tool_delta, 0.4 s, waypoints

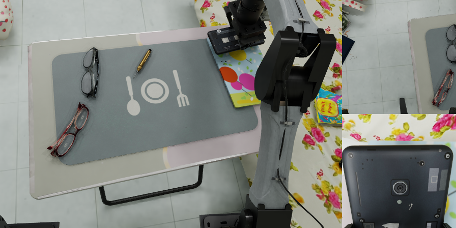R 268 664 527, 9 99 8, 33 4 -94, 75. L -322 409 269, -2 88 48, 100 -3 8, 92. Camera 714, 11 92 39, 99 -12 0

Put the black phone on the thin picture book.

R502498510497500503489 L500500500
